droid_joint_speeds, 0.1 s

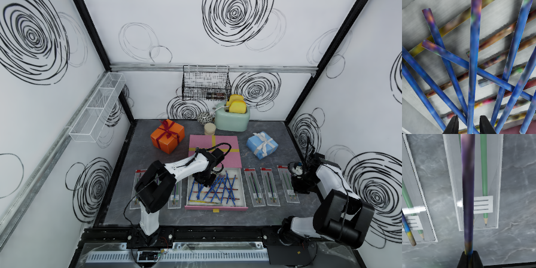R joints -26 78 51 -64 -1 -19, 187 -400 81, -1 0 -100, -14 -99 0, 6. L joints -48 107 77 -62 0 -15, 233 63 68, 0 1 -100, -52 -86 0, 20. Camera -117 97 884, 64 -2 -77, -1 -100 2

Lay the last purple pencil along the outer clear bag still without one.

[0.00, 0.13, -0.22, 0.36, -0.01, -0.03, 1.00, 0.00, 0.07, -0.02, 0.08, -0.01, 0.00, 0.79]
